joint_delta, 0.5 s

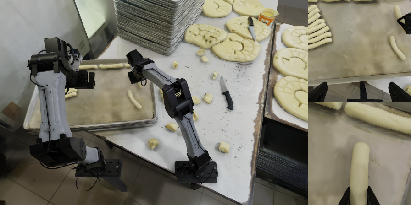R joints 34 134 117 -43 5 6, 483 81 86, 45 21 -87, 45 -89 2, 24. L joints 14 77 97 -85 6 10, 270 278 293, 42 0 -91, 3 -100 1, 95. Camera -174 -16 867, 53 -1 -85, 1 -100 2

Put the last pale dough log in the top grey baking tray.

R501509489521484494498
